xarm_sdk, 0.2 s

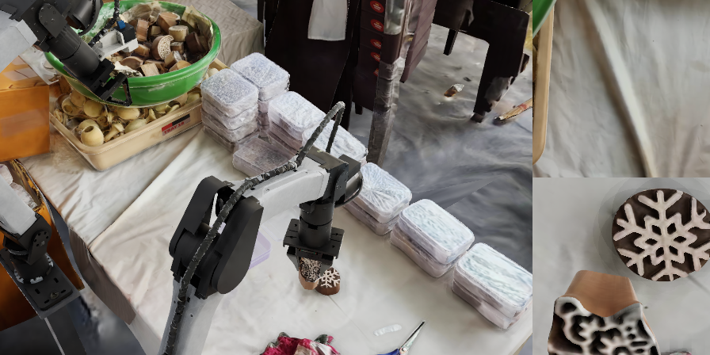R 375 -194 94, -4 -2 -100, 50 -86 0, 42. L 281 281 302, 46 0 -89, 2 -100 1, 93. Camera -118 -596 917, 50 53 -68, 73 -68 0
right.set_servo_cartesian([374.6, -193.7, 93.6, -179.8, 2.7, 30.2])
right.set_gripper_position(387)
left.set_servo_cartesian([281.1, 281.1, 301.9, 179.4, -27.6, 1.4])
left.set_gripper_position(850)

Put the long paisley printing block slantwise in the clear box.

right.set_servo_cartesian([371.4, -166.1, 108.9, -180.5, 1.0, 44.3])
right.set_gripper_position(0)
left.set_servo_cartesian([281.0, 281.0, 302.0, 179.4, -27.6, 1.4])
